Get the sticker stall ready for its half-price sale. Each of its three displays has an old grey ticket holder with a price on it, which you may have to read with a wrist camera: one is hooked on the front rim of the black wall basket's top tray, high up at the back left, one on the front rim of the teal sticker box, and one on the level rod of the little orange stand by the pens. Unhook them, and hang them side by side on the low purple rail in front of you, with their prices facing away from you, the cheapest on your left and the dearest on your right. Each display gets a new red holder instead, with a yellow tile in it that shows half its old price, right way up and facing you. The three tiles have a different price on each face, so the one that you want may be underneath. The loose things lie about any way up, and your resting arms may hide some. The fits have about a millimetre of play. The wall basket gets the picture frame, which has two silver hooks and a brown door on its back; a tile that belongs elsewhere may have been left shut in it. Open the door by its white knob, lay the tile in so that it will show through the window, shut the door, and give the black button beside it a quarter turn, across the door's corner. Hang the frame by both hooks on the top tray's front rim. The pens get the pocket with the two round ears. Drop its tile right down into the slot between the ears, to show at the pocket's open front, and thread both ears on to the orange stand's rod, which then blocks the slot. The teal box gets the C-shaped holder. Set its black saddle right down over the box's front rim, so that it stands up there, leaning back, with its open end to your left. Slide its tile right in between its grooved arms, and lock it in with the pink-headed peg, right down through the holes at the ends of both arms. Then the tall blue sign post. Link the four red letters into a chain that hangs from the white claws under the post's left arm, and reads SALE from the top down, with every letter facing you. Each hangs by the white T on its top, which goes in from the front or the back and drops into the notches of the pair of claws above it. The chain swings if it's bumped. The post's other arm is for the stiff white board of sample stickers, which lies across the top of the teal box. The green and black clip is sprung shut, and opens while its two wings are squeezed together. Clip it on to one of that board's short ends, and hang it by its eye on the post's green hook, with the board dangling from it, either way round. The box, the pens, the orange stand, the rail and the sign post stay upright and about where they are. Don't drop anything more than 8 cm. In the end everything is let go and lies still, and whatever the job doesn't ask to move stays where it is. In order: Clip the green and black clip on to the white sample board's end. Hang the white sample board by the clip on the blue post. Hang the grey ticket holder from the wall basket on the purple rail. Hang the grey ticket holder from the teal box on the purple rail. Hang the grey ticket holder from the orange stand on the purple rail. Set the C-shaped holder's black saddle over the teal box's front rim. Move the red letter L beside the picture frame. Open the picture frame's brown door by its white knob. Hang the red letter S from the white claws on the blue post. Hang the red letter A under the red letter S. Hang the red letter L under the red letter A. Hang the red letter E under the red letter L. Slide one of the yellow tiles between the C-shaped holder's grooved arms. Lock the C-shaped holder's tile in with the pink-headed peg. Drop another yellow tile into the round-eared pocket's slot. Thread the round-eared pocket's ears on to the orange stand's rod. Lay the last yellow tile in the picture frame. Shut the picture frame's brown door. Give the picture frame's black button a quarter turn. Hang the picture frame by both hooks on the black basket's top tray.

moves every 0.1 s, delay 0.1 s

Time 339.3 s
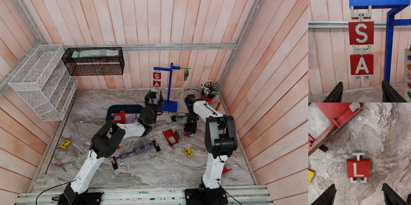C551 R557712368499600501525499597071 L505667410514474596599499486060

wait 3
R500505501
R500509500
R500516500
R500519502
R499518505
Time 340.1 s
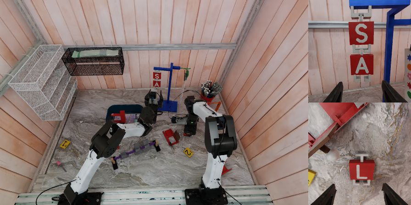C551 R557716366499600499525502597071 L505667410514474596599499486060

R499515506
R499510507
R499508507
R499508507
R499510505
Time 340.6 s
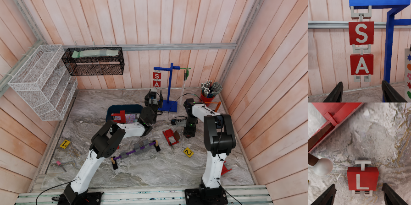C551 R557720366499600499525501597071 L505667410514474596599499486060

R499511504
R499509504
R499505505
R499502505
R499501505
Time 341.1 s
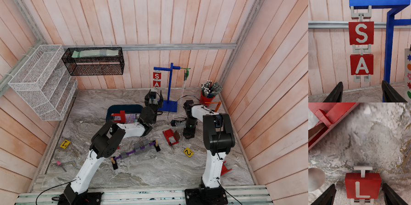C551 R557723366499600499525501597071 L505667410514474596599499486060

R499501504
R499501503
R499501503
hold
hold
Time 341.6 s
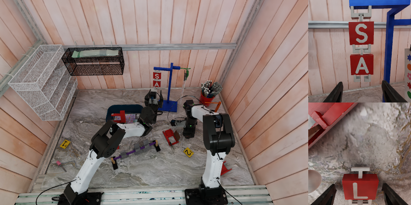C551 R556723367499600501525499597071 L505667410514474596599499486060

hold
hold
hold
R500500499499500500468
R500500500499500500468
